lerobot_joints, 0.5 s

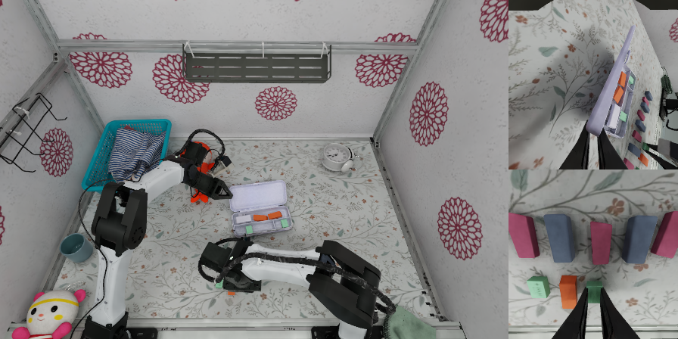R joints 65 103 64 -48 4 68, 148 -23 18, 11 0 -99, -5 -100 0, 17. L joints -19 131 101 -41 44 12, 431 32 63, 0 -72 -69, -64 -53 55, 11. Camera -111 -50 875, 63 -1 -78, -1 -100 0
{"right_j1.pos": 64.8, "right_j2.pos": 103.3, "right_j3.pos": 64.5, "right_j4.pos": -48.3, "right_j5.pos": 4.1, "right_j6.pos": 67.8, "right_grip.pos": 19, "left_j1.pos": -19.1, "left_j2.pos": 131.0, "left_j3.pos": 100.8, "left_j4.pos": -40.9, "left_j5.pos": 43.8, "left_j6.pos": 12.0, "left_grip.pos": 12}

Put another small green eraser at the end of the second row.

{"right_j1.pos": 64.9, "right_j2.pos": 103.3, "right_j3.pos": 64.5, "right_j4.pos": -48.7, "right_j5.pos": 5.2, "right_j6.pos": 68.7, "right_grip.pos": 2, "left_j1.pos": -19.1, "left_j2.pos": 131.0, "left_j3.pos": 100.8, "left_j4.pos": -40.9, "left_j5.pos": 43.8, "left_j6.pos": 12.0, "left_grip.pos": 6}
